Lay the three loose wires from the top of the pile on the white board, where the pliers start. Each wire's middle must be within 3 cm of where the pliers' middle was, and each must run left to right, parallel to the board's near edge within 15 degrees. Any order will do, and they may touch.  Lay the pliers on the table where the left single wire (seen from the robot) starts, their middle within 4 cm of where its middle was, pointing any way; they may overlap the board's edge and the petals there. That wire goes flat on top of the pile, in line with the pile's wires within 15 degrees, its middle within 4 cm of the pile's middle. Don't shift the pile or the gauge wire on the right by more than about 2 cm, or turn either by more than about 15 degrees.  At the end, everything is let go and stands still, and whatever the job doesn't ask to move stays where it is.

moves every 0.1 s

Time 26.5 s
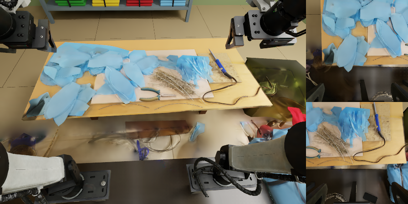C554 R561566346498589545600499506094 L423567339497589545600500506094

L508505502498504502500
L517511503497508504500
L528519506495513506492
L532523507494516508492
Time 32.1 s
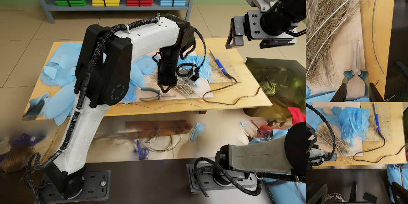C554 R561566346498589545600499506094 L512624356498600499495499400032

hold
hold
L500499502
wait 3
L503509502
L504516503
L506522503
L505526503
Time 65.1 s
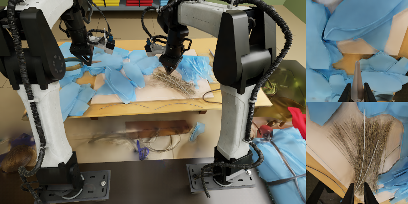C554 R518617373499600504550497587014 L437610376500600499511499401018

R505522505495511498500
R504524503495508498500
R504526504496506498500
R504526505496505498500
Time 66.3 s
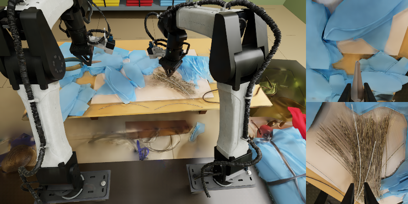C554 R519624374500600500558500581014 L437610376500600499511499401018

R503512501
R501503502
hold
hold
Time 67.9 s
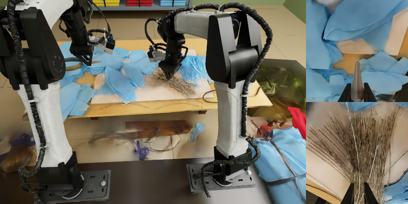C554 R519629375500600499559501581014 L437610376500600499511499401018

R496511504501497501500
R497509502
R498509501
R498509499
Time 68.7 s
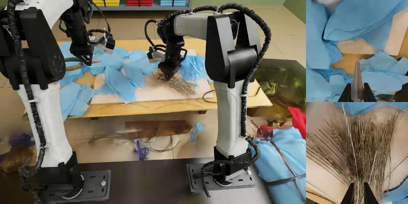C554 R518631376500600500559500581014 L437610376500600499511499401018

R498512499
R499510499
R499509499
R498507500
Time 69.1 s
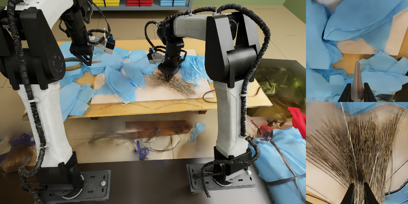C554 R518632376500600500559500581015 L437610376500600499511499401018

R499506500
R499506499
R499506499
R499505499
R499504499
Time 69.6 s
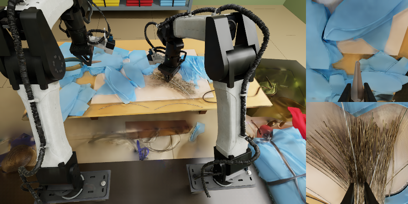C554 R518633376500600499558500581015 L437610376500600499511499401018

R499503499
R499503499
R499503499
R499503499
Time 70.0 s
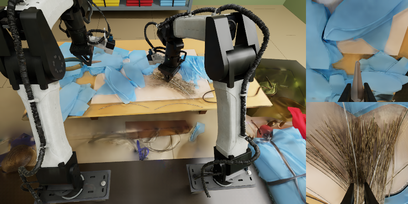C554 R518633376500600499557500582015 L437610376500600499511499401018

R499502499
R500502498
R500502498
R500502499
R500502499
R500502499
R500502499500500500485
R499502499500500500485
R499502498
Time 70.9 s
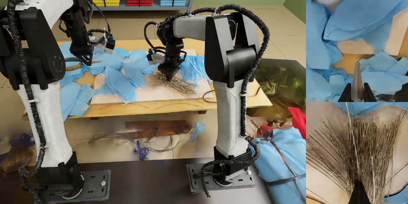C554 R518633376500600500557500582001 L437610376500600499511499401018

R500502498
R500502497
R500502497
R500488497
R500474497
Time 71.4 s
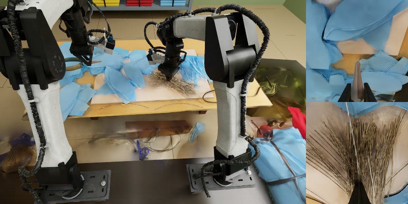C554 R518633376500600500557500582001 L437610376500600499511499401018

R499462498
R499450499
R499454500
R501465497
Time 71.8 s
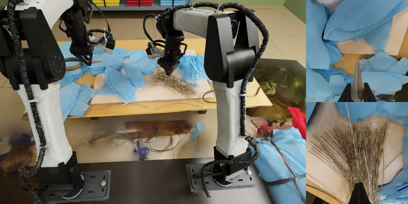C554 R518626377500600500557500582001 L437610376500600499511499401018

R503476494
R502478495
R501478498
R501478499
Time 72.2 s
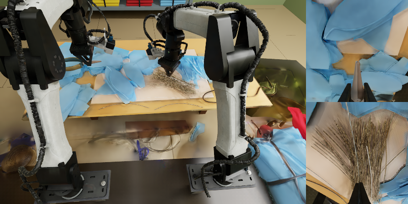C554 R518625376501600498557501582001 L437610376500600499511499401018

R500480500
R500483500
R500486500
R500488501
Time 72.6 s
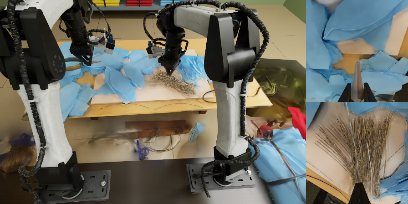C554 R518623375501600497557502582001 L437610376500600499511499401018

R499489502
R499492502
R499496502
hold
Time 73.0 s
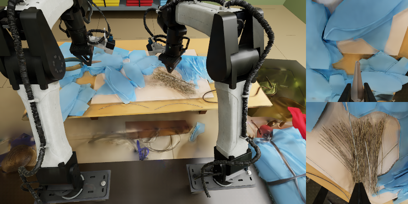C554 R518620376500600500557500582001 L437610376500600499511499401018

R500502501
R500502501
R500502501
R500502501
R500502501
R500502501
R500502501
R500502501
R500502500
R497502495500495499500
R495501489500490499500
R492501480500483499500
R488500472500476500500
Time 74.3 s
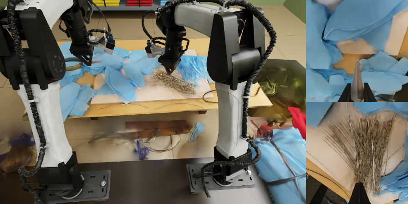C554 R518620374501600498553501585001 L437610376500600499511499401018

R486497470501472500500
R485496472502471501500
R486498473502471501500
R487500473502471501500
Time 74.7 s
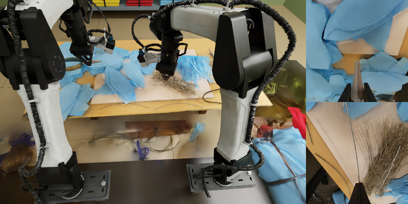C554 R513619363501600498526502597001 L437610376500600499511499401018

R489508477502474501500
R490514481502477501500
R493522489502484501500
R495526495502490501500
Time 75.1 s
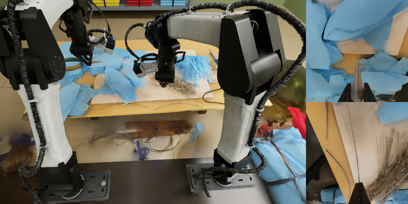C554 R511622357501600498507502600001 L437610376500600499511499401018

R496519500502494501500
R496518501502496501500
R497519501502497500500
R498523498500497500500
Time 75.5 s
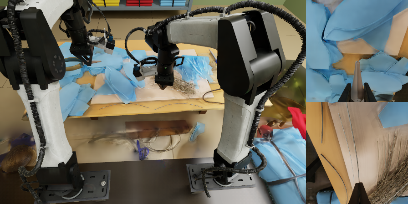C554 R510626357500600500506500600001 L437610376500600499511499401018

R499519497500497499500
R499519498500497499500
R499520497499497499500
R500519496499497499500
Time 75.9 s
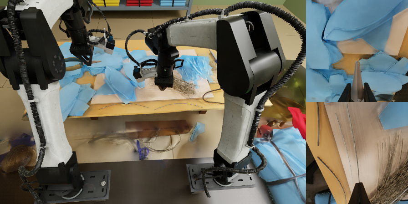C554 R510628358499600501505499600001 L437610376500600499511499401018

R500519496498497498500
R500520495498497498500
R500522495498497498500
R500524495497498498500
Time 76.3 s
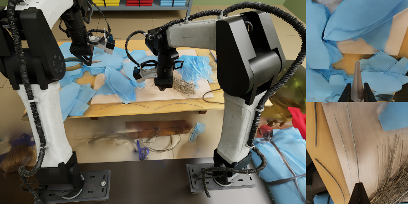C554 R510629358499600502505498600001 L437610376500600499511499401018

R501522494497498498500
R501520495497498498500
R501519494497498498500
R501518494497498498500
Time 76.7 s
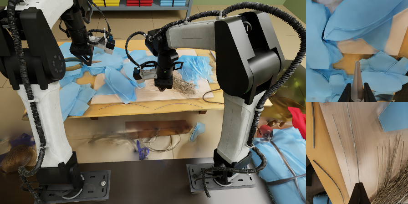C554 R510630359498600503505497600001 L437610376500600499511499401018

R501518493497498498500
R502518493497498497500
R501516494497498498500
R500510497498498499500
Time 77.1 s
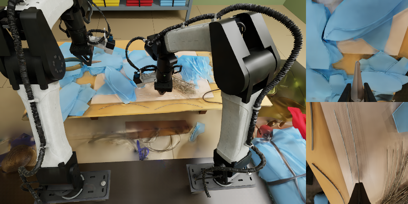C554 R510634357500600500504500600001 L437610376500600499511499401018

R500503500
hold
hold
hold
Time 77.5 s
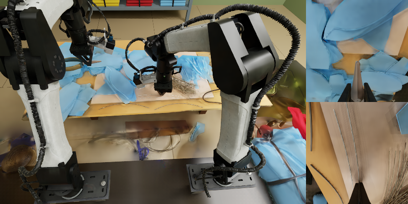C554 R510635357500600500503500600001 L437610376500600499511499401018

R500499499500500500514
R500499499500500500509
R500499500500500500506
hold
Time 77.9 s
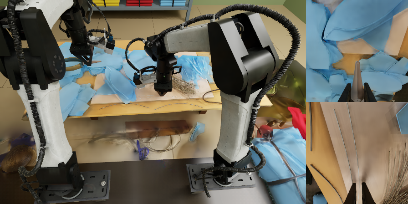C554 R510635357500600500503500600009 L437610376500600499511499401018

hold
hold
hold
R501485500500500500506
R501470501500501500506
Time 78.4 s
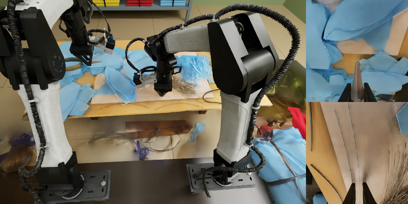C554 R510634357500600499503501600013 L437610376500600499511499401018

R508459513500507499500
R514450525501513500500
R522461532501519499500
R532479533498524498500
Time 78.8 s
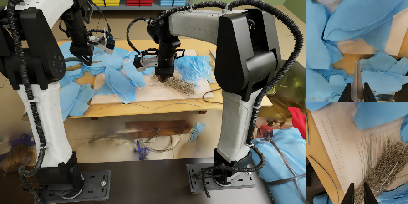C554 R511621367497600505511495599014 L437610376500600499511499401018

R530496522495521497500
R526503519495519496500
R521501517496518497500
R519497520499517498500
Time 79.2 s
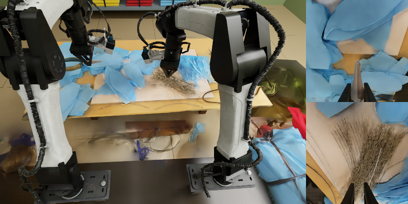C554 R517622374499600502527498596014 L437610376500600499511499401018

R519496519499516498500
R517497511499512498500
R513502507498510497500
R510506503498508497500
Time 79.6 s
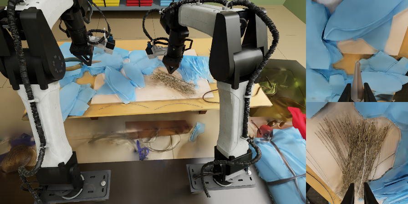C554 R520622378499600503535498594014 L437610376500600499511499401018

R509508504498507497500
R510508505499507498500
R510507506500506498500
R511508507501506498500
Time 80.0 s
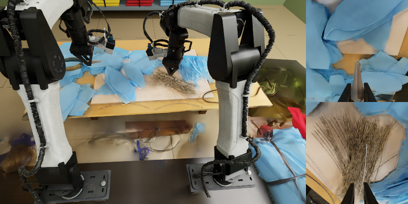C554 R520624378500600501537499593014 L437610376500600499511499401018

R510510508501506498500
R509510507501506498500
R509509505500506498500
R509507504500505498500
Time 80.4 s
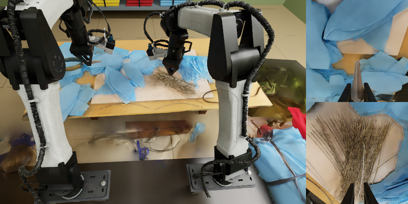C554 R521625379499600501538499593014 L437610376500600499511499401018

R509506504500505498500
R509506504500505498500
R509506504500505498500
R507505503500504498500
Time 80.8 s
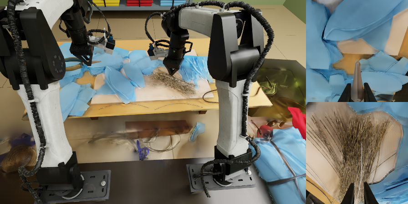C554 R522626379500600501540499591014 L437610376500600499511499401018

R504504502500503499500
R502502501
hold
hold
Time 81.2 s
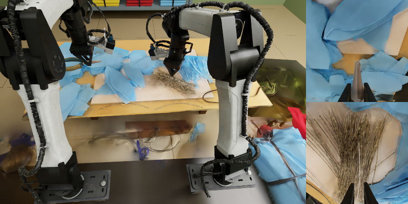C554 R522626379500600501542499591014 L437610376500600499511499401018

hold
R502506501
R502510501
R502513502
R501511502
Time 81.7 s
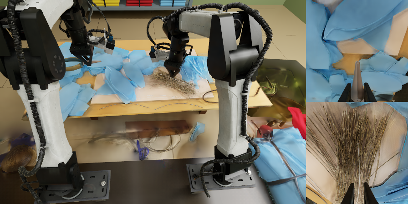C554 R523629379501600500543499590014 L437610376500600499511499401018

R500508503
R500507503
R500505503
R500505501
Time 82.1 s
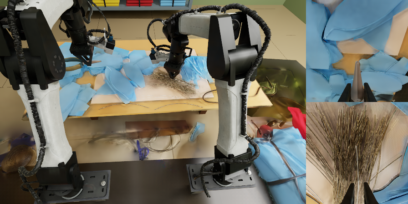C554 R523632380501600501543499590014 L437610376500600499511499401018

R499505501
R499505501
R499505501
R499504501
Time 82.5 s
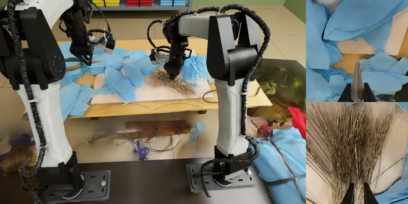C554 R523633380501600501543499590014 L437610376500600499511499401018

R499503500
R499503500
R500503499
R500503499
R500503499
R500503499
R500503499
R500503499
R500503499
R500503499
R500503499
R500503499
R500502500
hold
R500502500500499500485
R500502500500499500485
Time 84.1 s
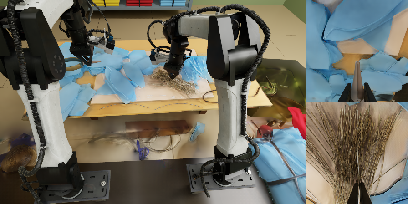C554 R523633380500600501543499590002 L437610376500600499511499401018

R501502501
R501502501
R501502501
R501502501
R501488501
R501474501
R500462502
R500450502
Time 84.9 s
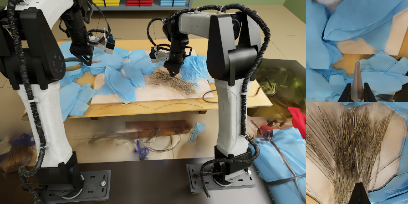C554 R523629381500600502543498590001 L437610376500600499511499401018

R501458499
R502471494
R503481491497499499500
R502481493
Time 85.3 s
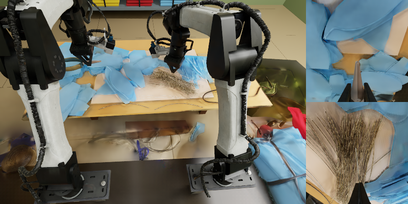C554 R523625381501600501543499590001 L437610376500600499511499401018

R501481496
R501482498
R501484498
R501489498
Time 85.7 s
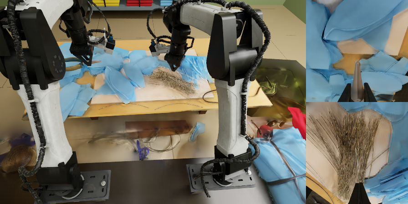C554 R523622381501600501543499590001 L437610376500600499511499401018

R501492498
R500493500
R500494501
R499494502
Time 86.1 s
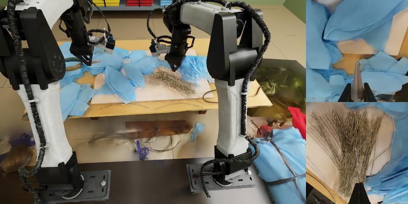C554 R524622380501600499542500591001 L437610376500600499511499401018

R499495502
R499495502
R499496501
R499497501
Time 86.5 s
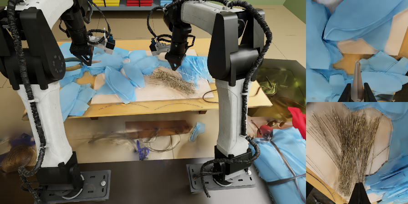C554 R523620380501600501542499591001 L437610376500600499511499401018

hold
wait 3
R491501493500496500500
R483500486500491500500
R476500478499487500500
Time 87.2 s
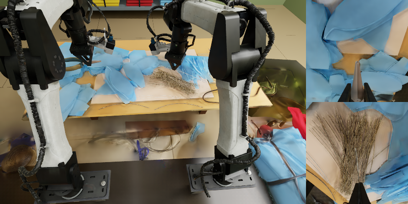C554 R522619379501600501540499592001 L437610376500600499511499401018

R469502472499483500500
R466505471499482500500
R467507472499482500500
R468506474499482500500
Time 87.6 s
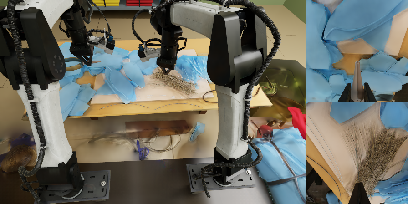C554 R512618370501600500523499597001 L437610376500600499511499401018

R469506475499482500500
R469506474499482501500
R469507473499483501500
R474514477499485501500
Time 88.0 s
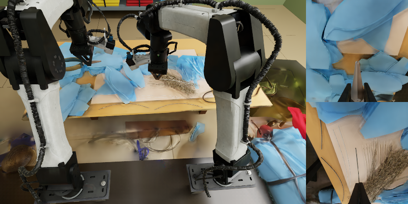C554 R504617363501600500508500600001 L437610376500600499511499401018

R477520481499487501500
R486528488499492500500
R491532494500495501500
R493526497
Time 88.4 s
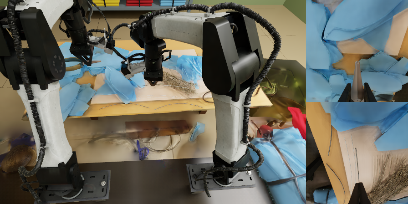C554 R500623359502600499498501600001 L437610376500600499511499401018

R494525499
R493523500
R494525498
R495522497
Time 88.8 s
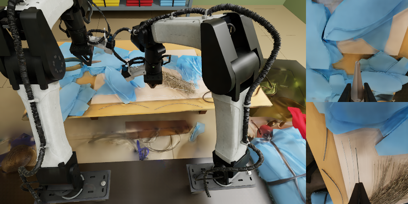C554 R500626359500600501498499600001 L437610376500600499511499401018

R496522497
R496522496
R497523495
R497524495497499499500
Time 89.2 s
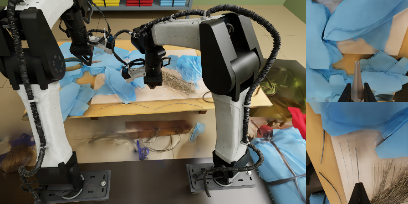C554 R500628360500600502498498600001 L437610376500600499511499401018

R496524495497499499500
R497525495497498499500
R498525494497499499500
R498525493496499498500
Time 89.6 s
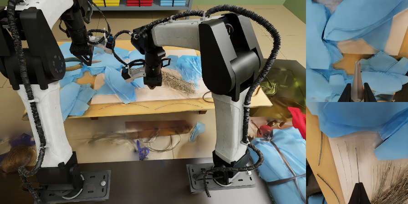C554 R499629360499600503498497600001 L437610376500600499511499401018

R498523493496499498500
R498522494496499498500
R498522494496499498500
R498522494496499498500
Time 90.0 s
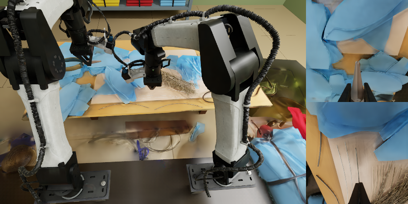C554 R499629360499600503498497600001 L437610376500600499511499401018

R498520493496499498500
R499515494497499499500
R499507497
hold
